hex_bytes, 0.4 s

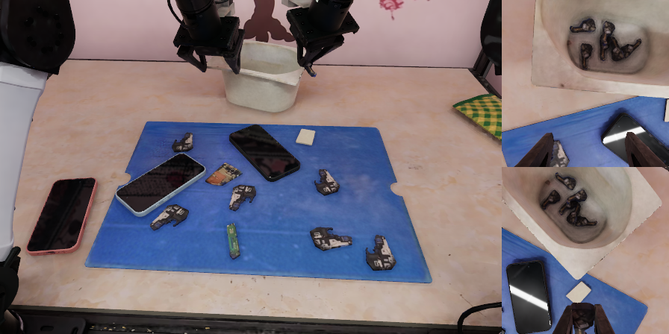R 102 285 606, -16 91 38, 90 -2 44, 17. L -61 314 630, 18 92 34, 96 -8 -28, 62. Camera 445, 0 68 74, 100 0 0

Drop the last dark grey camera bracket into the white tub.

AD27D78D38119FF869FFF62470E8A68A164764253F
